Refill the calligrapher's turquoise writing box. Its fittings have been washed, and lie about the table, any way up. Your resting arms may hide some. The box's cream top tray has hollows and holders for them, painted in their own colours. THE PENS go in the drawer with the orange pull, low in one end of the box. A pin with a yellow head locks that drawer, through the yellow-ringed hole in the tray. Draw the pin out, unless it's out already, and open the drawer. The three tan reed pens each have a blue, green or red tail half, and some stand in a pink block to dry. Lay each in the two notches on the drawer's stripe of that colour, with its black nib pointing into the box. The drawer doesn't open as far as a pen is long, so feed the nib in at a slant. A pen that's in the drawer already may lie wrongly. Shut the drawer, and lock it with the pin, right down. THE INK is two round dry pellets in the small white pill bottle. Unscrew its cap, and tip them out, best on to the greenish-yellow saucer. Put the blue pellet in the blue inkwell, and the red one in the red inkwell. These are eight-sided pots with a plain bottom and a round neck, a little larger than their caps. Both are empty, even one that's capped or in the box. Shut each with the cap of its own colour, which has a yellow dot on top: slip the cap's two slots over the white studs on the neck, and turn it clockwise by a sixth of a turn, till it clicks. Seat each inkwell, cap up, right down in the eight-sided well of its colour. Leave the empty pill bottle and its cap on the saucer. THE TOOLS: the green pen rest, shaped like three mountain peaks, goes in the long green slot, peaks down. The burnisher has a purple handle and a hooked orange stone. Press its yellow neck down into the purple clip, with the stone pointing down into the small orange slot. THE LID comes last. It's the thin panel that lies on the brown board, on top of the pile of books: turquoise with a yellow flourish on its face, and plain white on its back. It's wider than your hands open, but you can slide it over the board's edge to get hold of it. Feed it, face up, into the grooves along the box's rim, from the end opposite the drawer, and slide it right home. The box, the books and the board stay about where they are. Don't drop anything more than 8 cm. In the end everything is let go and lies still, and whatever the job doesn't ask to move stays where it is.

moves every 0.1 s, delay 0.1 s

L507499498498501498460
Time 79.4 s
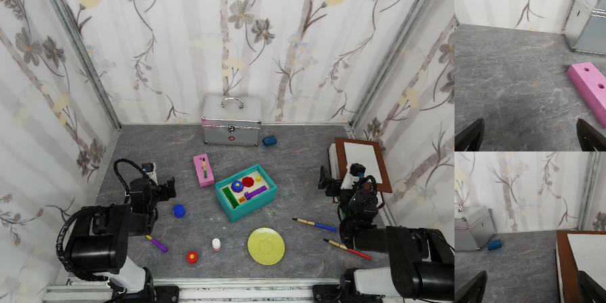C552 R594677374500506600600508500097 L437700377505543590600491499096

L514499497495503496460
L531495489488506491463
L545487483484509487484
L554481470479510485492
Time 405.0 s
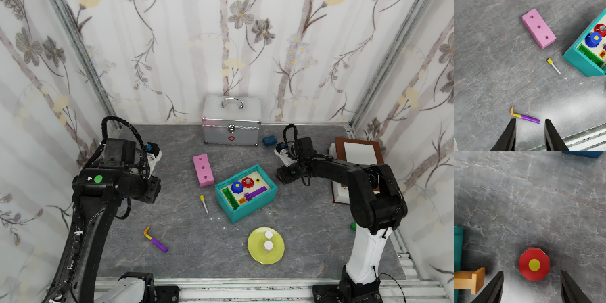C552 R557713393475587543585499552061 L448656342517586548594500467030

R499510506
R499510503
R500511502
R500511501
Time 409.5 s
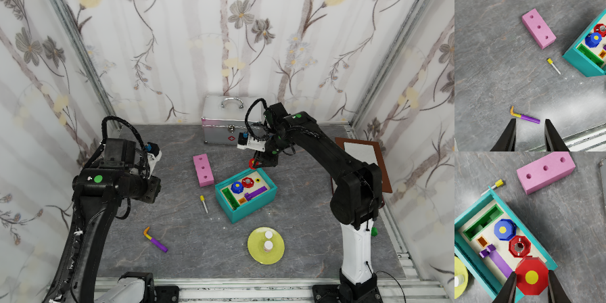C552 R524685376456590502512504599034 L448656342517586548594500467030

R487531493503489505490
R489518499504492506490
R491507501504495506490
R492502499503496505490
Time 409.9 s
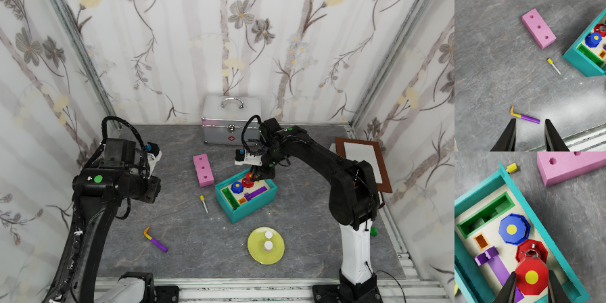C552 R522693375455589500505502600034 L448656342517586548594500467030

R493501497501496504490
R494499496501497504490
R495499495500497503490
R495499495500497503490
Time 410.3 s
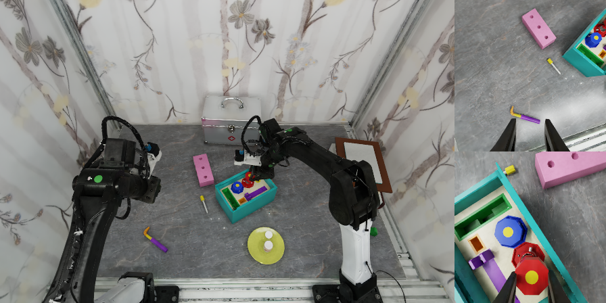C552 R522694375454589501504501600034 L448656342517586548594500467030

R496498495500497502490
R497498496
R498498497
R500497499
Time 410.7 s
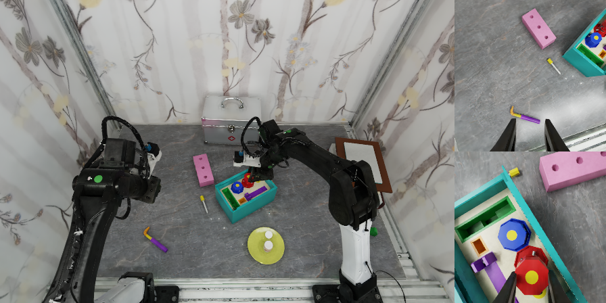C552 R521695374452588499501502600034 L448656342517586548594500467030

R500497500
R500496501
R500496501
R500496501
R501496501
R500496501
R500496501
R500496500
R499496500
R498495499502499501490
R498498500
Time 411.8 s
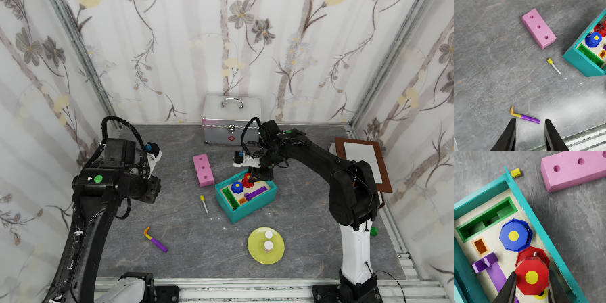C552 R520694374452588499501501600034 L448656342517586548594500467030

R499503501
R499506501
R500506501
R500507500
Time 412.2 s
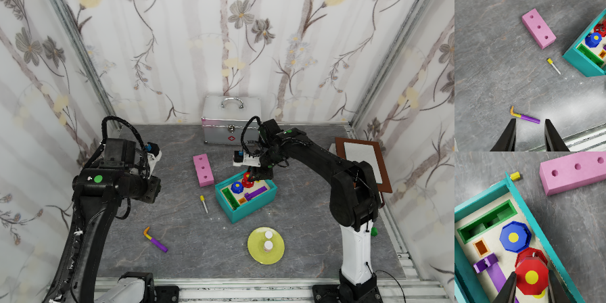C552 R520693374451587501501500600034 L448656342517586548594500467030

R500507499
R500507499
R500507499
R500506499
R500505499
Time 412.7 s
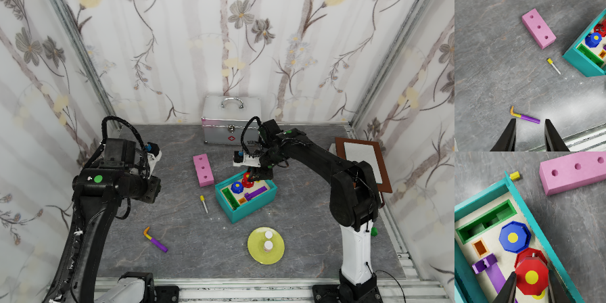C552 R520694374451587501500500600034 L448656342517586548594500467030

R500504499
R500504499
R500503499
hold
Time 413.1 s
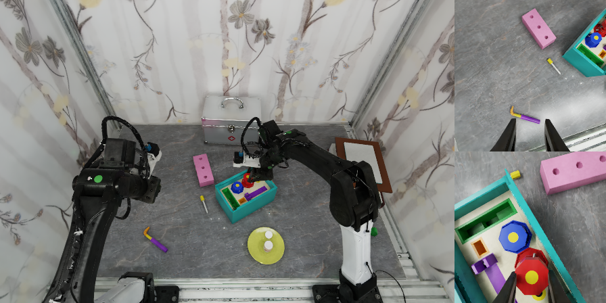C552 R520694374451587501500500600034 L448656342517586548594500467030

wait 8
R500504500
R501507499
R501508499
R501508499
R500505501
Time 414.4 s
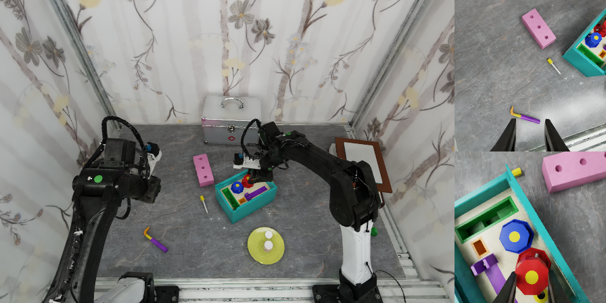C552 R520696373452588500500501600034 L448656342517586548594500467030

R499505502
R499505502500500500490
R500506501
R500506501
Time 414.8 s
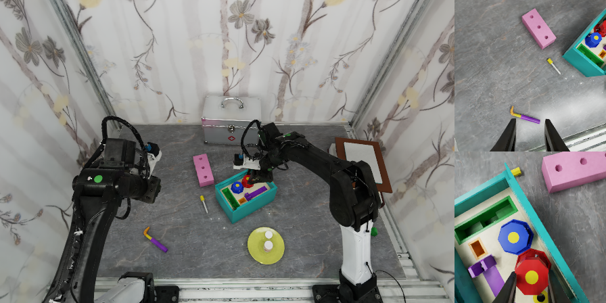C552 R520697374451587500500500600034 L448656342517586548594500467030

R500506502
R500505501
R500505501
R500505501
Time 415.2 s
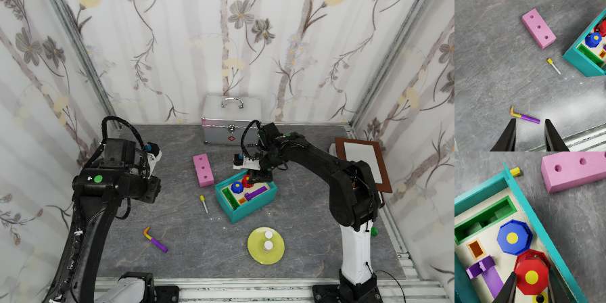C552 R520697374451587501500499600034 L448656342517586548594500467030

R500505501
R500504501
R500504500
R500503500
hold
R500494501
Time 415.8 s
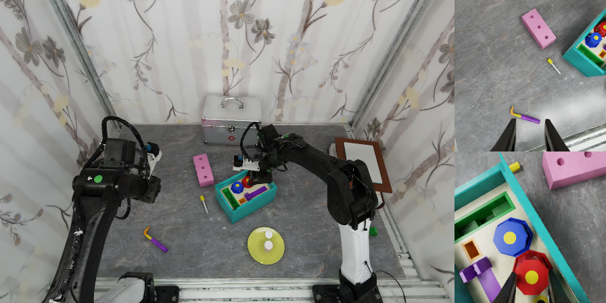C552 R520700374452588499500501600034 L448656342517586548594500467030

R500493500
R500493501
R500494501
R499494501
R500497500
R500501500
R500502500
R500503500
R500504500
R500504500
R500504500
R500504500
R500504500
R500504500
R500503500
R500503500
R500503500
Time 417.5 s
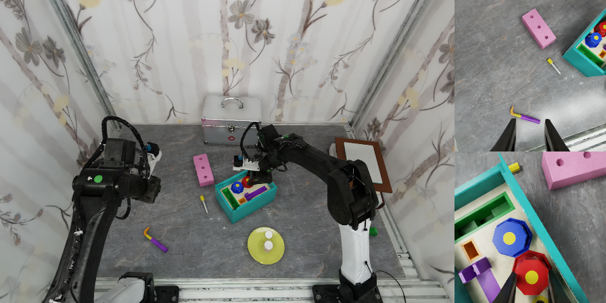C552 R520700374452587500500501600034 L448656342517586548594500467030

R500503500
R500502500
R500502500
R500502500
R500502500
R500502500
R500502500
R500502500
R500502500
R500502500
R500502501501512499490
R500502502503524499490
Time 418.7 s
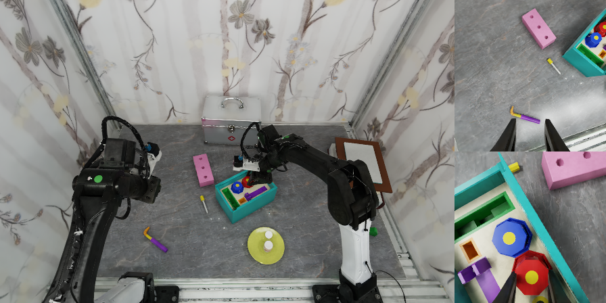C552 R520700374451587503504499600034 L448656342517586548594500467030

R500501502502534499490
R500501503501540498490
R500502502498543499490
R500502500496544499490
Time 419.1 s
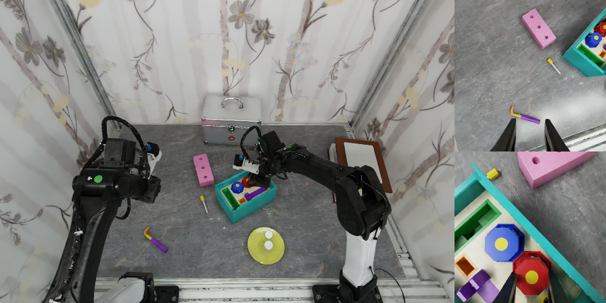C552 R520700374455587521537496593034 L448656342517586548594500467030

R500502500496532500490
R500502500496521500490
R500502500497511500514
R500502499498507499509
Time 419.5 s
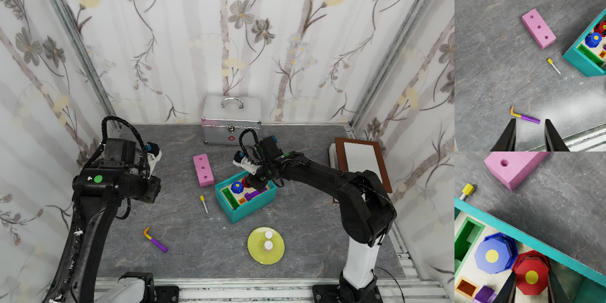C552 R520700374459587528555499584034 L448656342517586548594500467030

R500502499499504499508
R502501502500504498500
R503500502500503499500
R502500502
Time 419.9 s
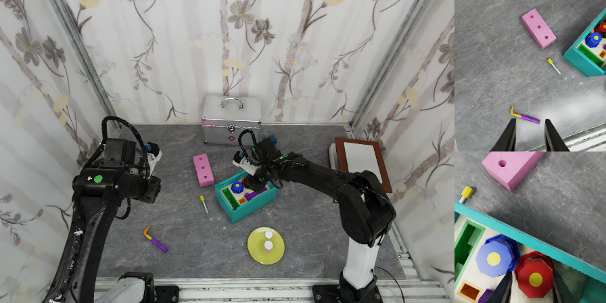C552 R519700373460587528557499582043 L448656342517586548594500467030

R502493500499501499500
R501487498499500500500
R501485499499486500500
R500482501499472501500
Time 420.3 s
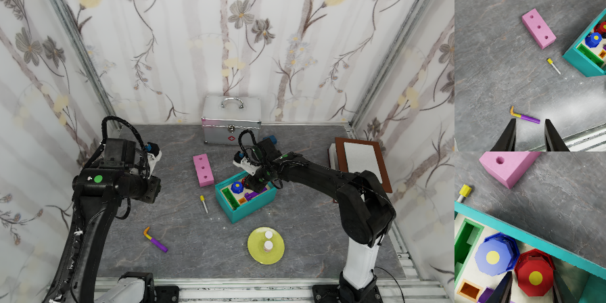C552 R519699373461588525554500584043 L448656342517586548594500467030

R499483502499456502500
R500489500499445503500
R501497495499443501500
R500499493501443501500
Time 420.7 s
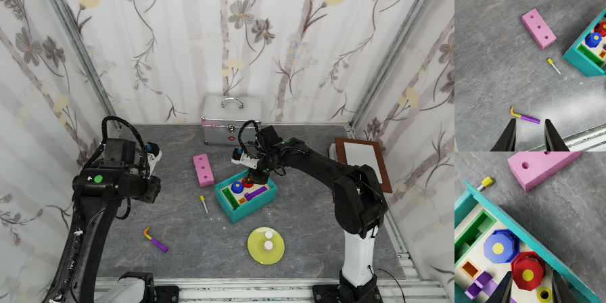C552 R520697376455589507519502598043 L448656342517586548594500467030

R497496493502458503500
R497493494503473505500
R497492495502485506500
R497492497501491505500
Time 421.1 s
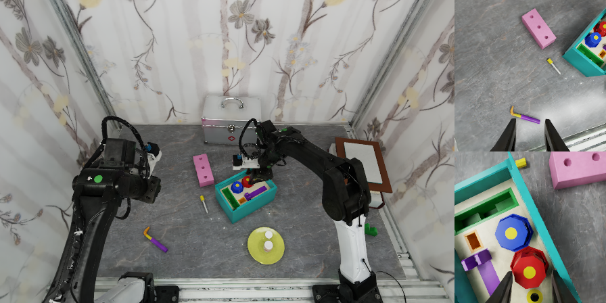C552 R520698375455589494487500599043 L448656342517586548594500467030

R498492498500495504500
R498492498499496504500
R499494498499498503500
R499497498
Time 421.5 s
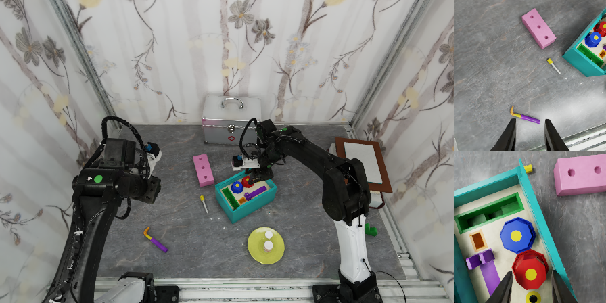C552 R519696374453588493483499598043 L448656342517586548594500467030

hold
hold
R502500500
R502501501
